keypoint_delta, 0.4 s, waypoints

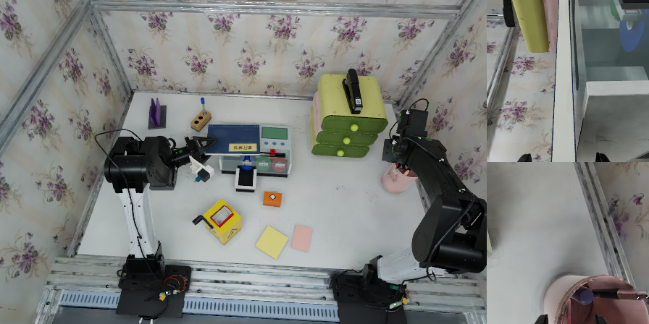R 494 734 511, 42 77 47, 90 -29 -33, 28. L -94 785 578, 91 1 42, -1 100 0, 40. Camera 885, 0 84 54, 100 -1 0

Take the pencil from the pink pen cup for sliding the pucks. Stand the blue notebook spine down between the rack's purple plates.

R502515502495506495504502494 L500500500500504500500496500
